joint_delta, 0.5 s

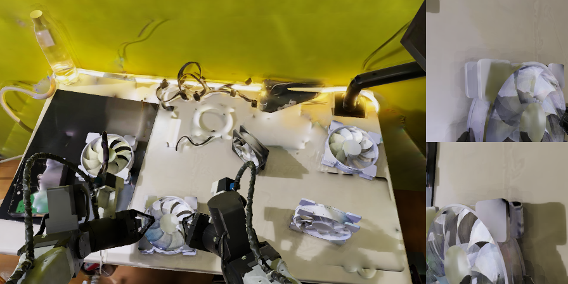R joints 48 108 52 9 -16 43, 267 144 32, 24 68 -70, 28 -73 -62, 38. L joints 34 63 16 -17 39 -7, 228 244 34, 64 -34 -69, 28 -73 62, 38. Camera 71 11 754, 48 21 -85, 41 -91 0

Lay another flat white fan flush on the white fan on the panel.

R524452632350480517499 L550484657259563579500
